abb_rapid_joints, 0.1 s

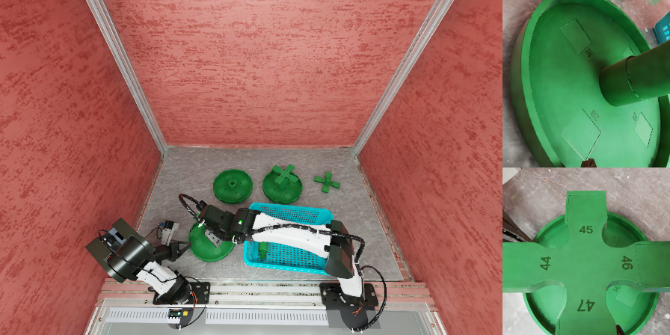R joints 74 117 109 -48 12 19, 183 188 166, 35 45 -82, 78 -63 -1, 32. L joints 54 95 30 -59 53 82, 167 310 34, 45 -74 -50, -36 -67 65, 1. Camera -110 55 878, 63 0 -77, 0 -100 0
T_ROB_R: MoveAbsJ [74.1,117.4,108.6,-47.8,12.0,19.0], vmax, fine, tool0;
T_ROB_R: g_MoveTo 32.1;
T_ROB_L: MoveAbsJ [53.8,94.5,29.6,-59.3,52.9,81.8], vmax, fine, tool0;
T_ROB_L: g_MoveTo 0.8;

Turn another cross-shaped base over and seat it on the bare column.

T_ROB_R: MoveAbsJ [74.2,116.7,106.3,-46.0,13.6,19.4], vmax, fine, tool0;
T_ROB_R: g_MoveTo 0.0;
T_ROB_L: MoveAbsJ [54.1,97.6,28.1,-56.3,51.8,83.5], vmax, fine, tool0;
T_ROB_L: g_MoveTo 1.9;
